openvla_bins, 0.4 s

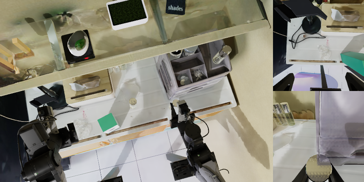R 168 58 1018, -27 -80 54, 96 -28 6, 31. L -272 138 826, -12 -22 97, 96 -26 6, 92. Camera 1096, 0 -22 -98

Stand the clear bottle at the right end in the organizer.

153 123 72 129 130 131 56 128 128 128 128 128 128 255
